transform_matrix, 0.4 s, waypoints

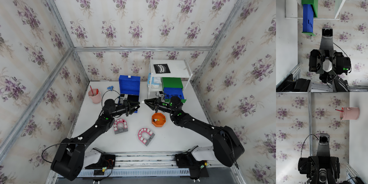R 299 -3 272, 37 93 -3, -2 -2 -100, 10. L 277 52 264, 34 -94 -3, 5 -2 100, 31. Camera -119 65 882, 63 -2 -77, -1 -100 1
right matrix: 0.928 -0.020 0.373 0.299 -0.373 -0.023 0.927 -0.003 -0.011 -1.000 -0.029 0.272; gripper: 0.010
left matrix: 0.940 0.046 0.337 0.277 0.338 -0.020 -0.941 0.052 -0.037 0.999 -0.035 0.264; gripper: 0.031

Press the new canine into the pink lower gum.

right matrix: 0.927 -0.015 0.375 0.299 -0.375 -0.031 0.926 -0.003 -0.002 -0.999 -0.034 0.272; gripper: 0.005
left matrix: 0.938 0.016 0.346 0.281 0.346 -0.007 -0.938 0.052 -0.012 1.000 -0.012 0.271
